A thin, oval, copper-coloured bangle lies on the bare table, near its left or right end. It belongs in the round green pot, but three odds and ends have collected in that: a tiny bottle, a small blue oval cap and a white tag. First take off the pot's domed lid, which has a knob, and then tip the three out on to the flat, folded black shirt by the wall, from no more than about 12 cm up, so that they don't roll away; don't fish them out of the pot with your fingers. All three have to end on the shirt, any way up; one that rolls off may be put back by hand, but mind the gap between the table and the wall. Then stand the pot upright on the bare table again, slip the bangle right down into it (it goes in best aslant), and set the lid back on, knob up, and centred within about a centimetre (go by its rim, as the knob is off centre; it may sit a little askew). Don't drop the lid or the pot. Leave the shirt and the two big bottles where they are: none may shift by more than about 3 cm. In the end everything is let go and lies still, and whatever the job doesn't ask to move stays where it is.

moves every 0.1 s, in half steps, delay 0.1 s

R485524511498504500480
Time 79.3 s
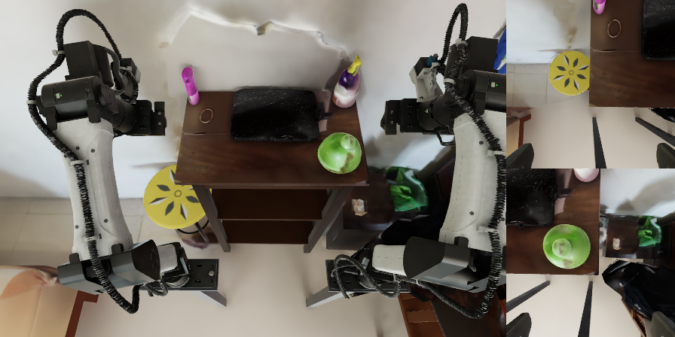C563 R580642349497589546600503500094 L435638348502587550600498500094

R471548522494508500480
R468552528496510500489
R474548536500516496500
R477548545502520494500
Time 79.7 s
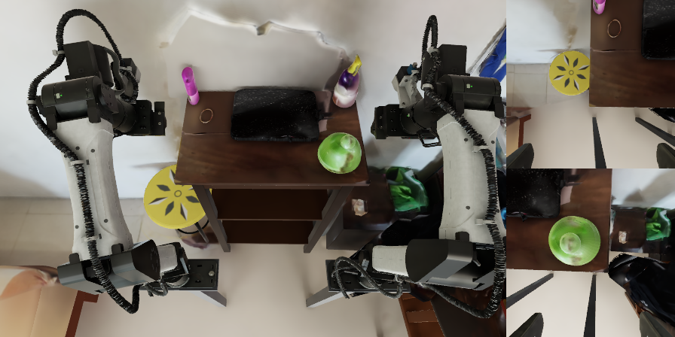C563 R574651350496592540600505500075 L435638348502587550600498500094

R479544541502520494500
R479548545500522496500
R481548545502522496500
R479546543502520496500
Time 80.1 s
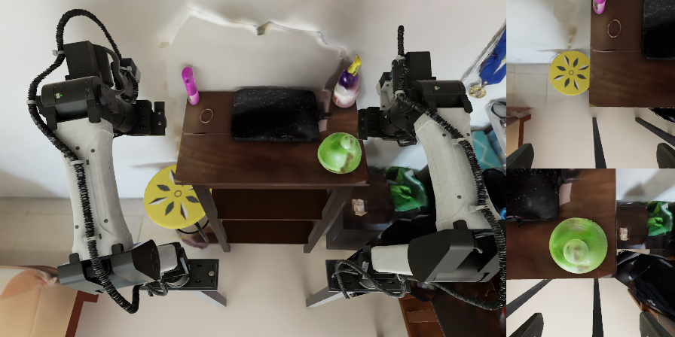C563 R568660355499593537600503494075 L435638348502587550600498500094

R490532533502516496500
R494522530504516496500
R496520528504514496500
R492524524502512496500
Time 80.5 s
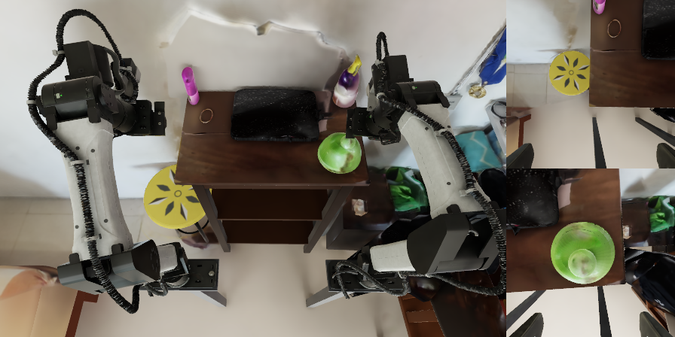C563 R565665358501593536599503489075 L435638348502587550600498500094

R493524522500510496500
R495520520502510494500
R497516518502508494500
R497516516502508496500
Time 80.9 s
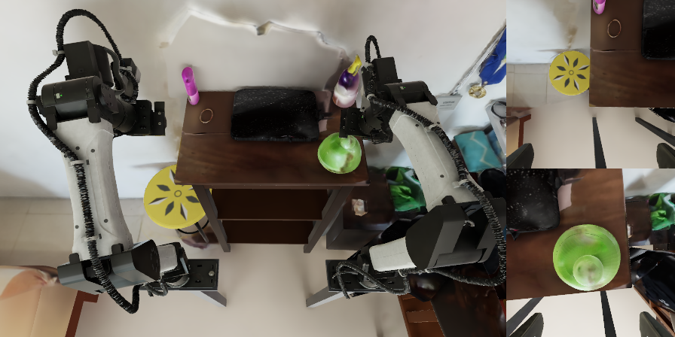C563 R563668360503594535599502487075 L435638348502587550600498500094

R499516516500508496500
R497518514500508496500
R499514512500506496500
R503508508502506494500
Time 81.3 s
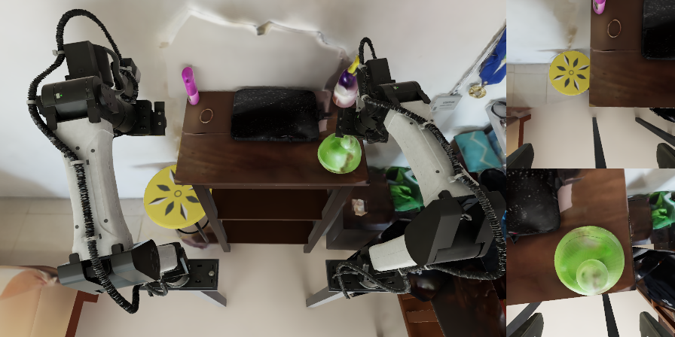C563 R562670361503594534599502485075 L435638348502587550600498500094

R505504508502504494500
R506504506502504494500
R506502506
R506504504
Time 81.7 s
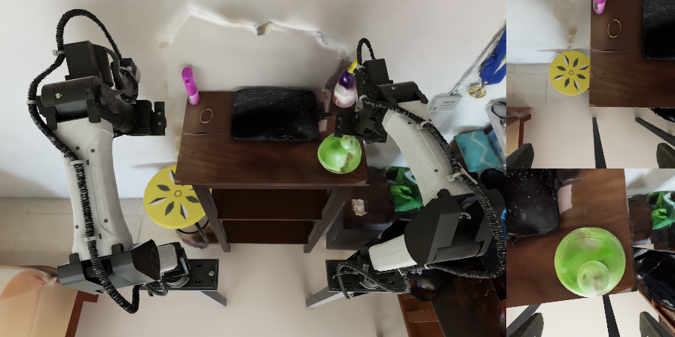C563 R562670361504594535599502484075 L435638348502587550600498500094

R504502504
R504504502
hold
hold
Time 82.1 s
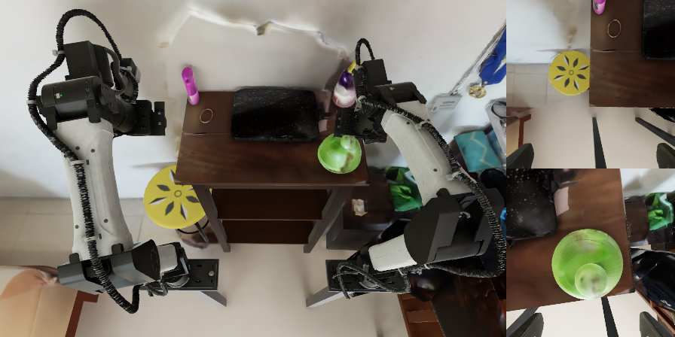C563 R562671362506593535599500483075 L435638348502587550600498500094

hold
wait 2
R501526508
R501546514
R503558518
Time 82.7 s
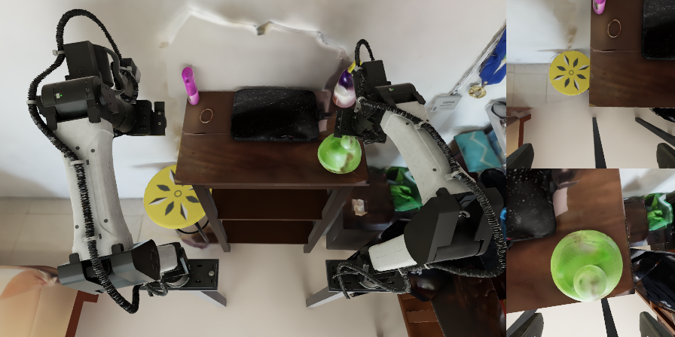C563 R562674362507594535599499483075 L435638348502587550600498500094

R503540520
R503526522
R501518520506498502500
R503522516
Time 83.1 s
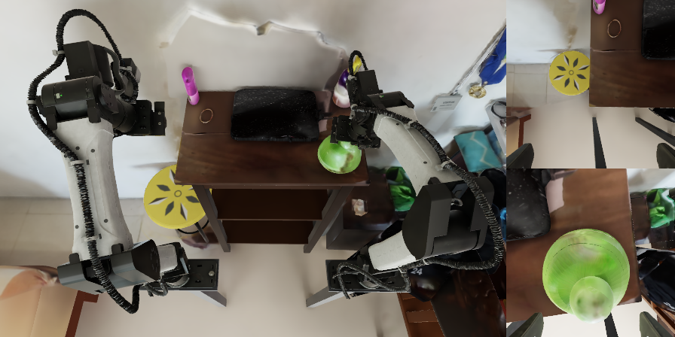C563 R562681364507594534599499483075 L435638348502587550600498500094

R503522512
R503518510
R503512508
R503510508
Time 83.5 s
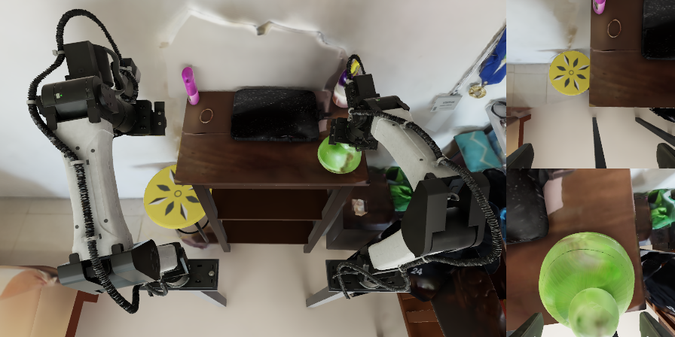C563 R562685365507594534599499483075 L435638348502587550600498500094

R504514506
R504516504
R504512502
R504506502
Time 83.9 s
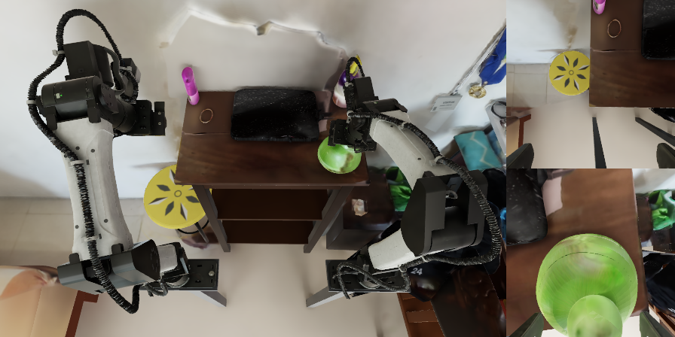C563 R562687365507594534599499483075 L435638348502587550600498500094

R504500504
R504500502
R504500502
R504500500
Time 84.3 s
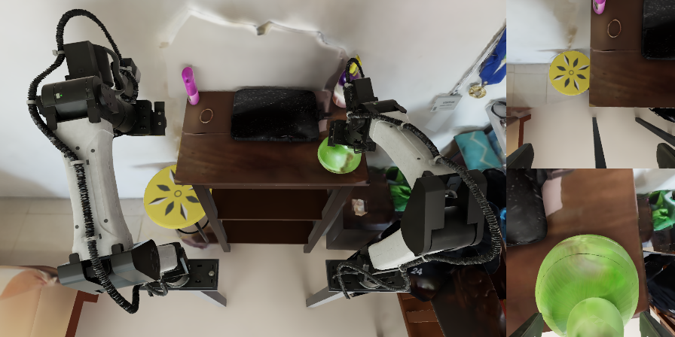C563 R562687366507593535598500483075 L435638348502587550600498500094

hold
hold
hold
R496500500
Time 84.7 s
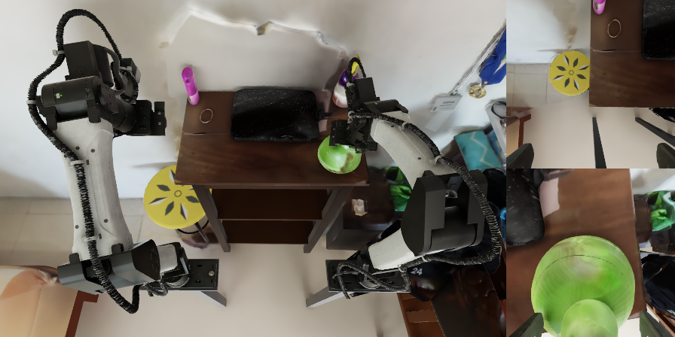C563 R563687366507593535599499483075 L435638348502587550600498500094

hold
R498500500500500502460
R498500500500500502460
R502500498500502500460
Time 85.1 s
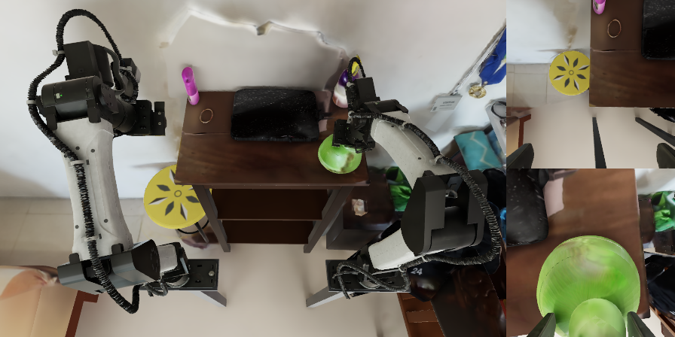C563 R563686367505593537599502484039 L435638348502587550600498500094

R503504492496502496461
R501504492496502498462
R501504490496500498462
R500494494
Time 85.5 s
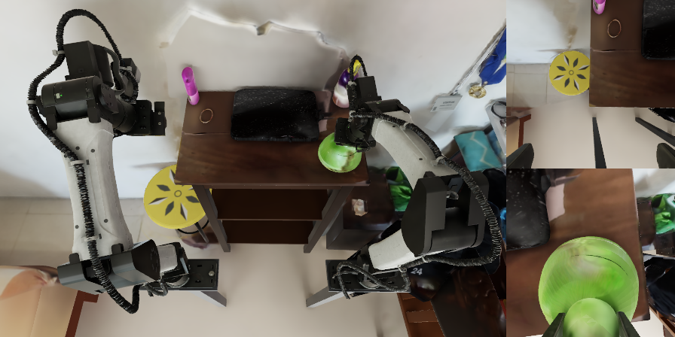C563 R563686367505593537599502484039 L435638348502587550600498500094

R500484496
R500456498
R500430498
R528424494500502498490
R557436482502502496490
R564460470
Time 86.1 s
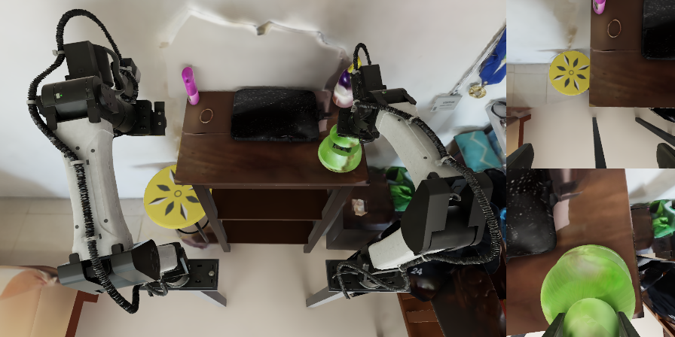C563 R566679369506592538598501482039 L435638348502587550600498500094

R568464466504498496490
R566464468510494497490
R574470469512494499490
R578474475514494499490
